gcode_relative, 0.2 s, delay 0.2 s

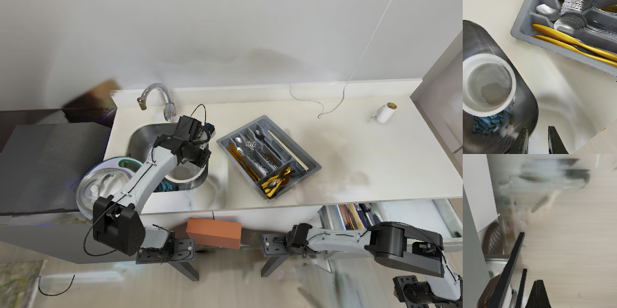R -179 -586 140, 1 -1 -100, -100 0 -1, 0. L 291 79 368, 40 -29 -87, -59 -81 0, 20. Camera -196 -1 1122, 55 -3 -84, -5 -100 0

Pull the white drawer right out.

T1 G91 G1 X0.7 Y-0.2 Z0.2 A-0.1 B0.1 C0.0 S0.0
T2 G91 G1 X0.0 Y0.0 Z0.0 A0.0 B0.0 C0.0 S20.6
